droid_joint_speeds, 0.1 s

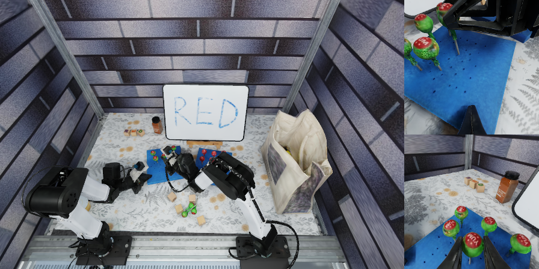R joints 48 124 56 57 0 -4, 371 107 88, 65 73 -21, 75 -66 7, 26. L joints -3 94 15 38 41 32, 292 181 30, 54 -68 -50, -80 -60 -5, 0. Camera -142 -76 873, 64 0 -77, 0 -100 0

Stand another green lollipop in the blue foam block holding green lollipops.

[-0.01, 0.13, 0.01, 0.21, -0.01, -0.01, 1.00, -0.03, 0.00, -0.01, 0.03, -0.02, -0.03, 1.00]
